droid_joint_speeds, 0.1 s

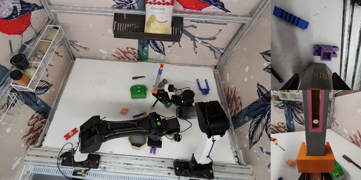R joints 12 115 43 76 -63 3, 379 -77 157, 27 96 1, 96 -27 0, 16. L joints -73 113 97 -66 -1 21, 122 -84 116, 5 -11 -99, -100 6 -6, 51. Camera -92 14 935, 53 3 -85, 8 -100 1

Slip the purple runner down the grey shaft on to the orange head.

[0.00, 0.00, 0.00, 0.00, 0.00, 0.00, 1.00, -0.09, 0.14, 0.07, -0.10, -0.01, 0.02, 0.42]
